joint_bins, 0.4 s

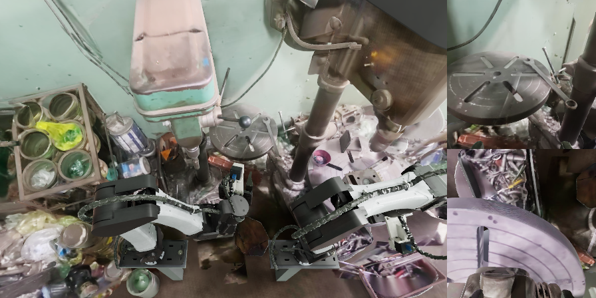R joints -73 71 59 -75 -10 96, 85 -421 88, 18 -1 -98, -20 98 -4, 52. L joints -78 88 25 46 -60 -18, 211 -47 95, 95 -28 -15, -27 -96 5, 51. Camera -184 -11 817, 56 3 -83, 1 -100 -3

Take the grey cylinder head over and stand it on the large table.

128 129 128 128 128 128 31 128 128 128 127 128 126 137
